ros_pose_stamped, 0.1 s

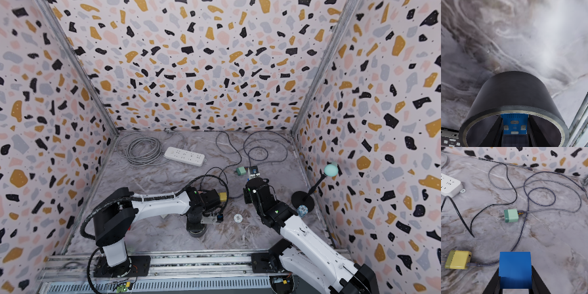R 266 -217 170, 82 3 -57, 12 -99 12, 29. L 145 27 36, -1 3 -100, -100 -2 1, 27. Camera -135 -52 887, 65 -4 -76, -3 -100 3
right_pose: {position: {x: 0.2663, y: -0.2168, z: 0.1701}, orientation: {x: 0.883, y: 0.080, z: 0.461, w: 0.027}}
right_gripper: {position: 0.0287}
left_pose: {position: {x: 0.1454, y: 0.0268, z: 0.0365}, orientation: {x: -0.714, y: 0.700, z: 0.016, w: 0.005}}
left_gripper: {position: 0.0271}

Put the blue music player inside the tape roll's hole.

right_gripper: {position: 0.0239}
left_pose: {position: {x: 0.1469, y: 0.0249, z: 0.0233}, orientation: {x: -0.714, y: 0.700, z: 0.004, w: 0.003}}
left_gripper: {position: 0.0227}
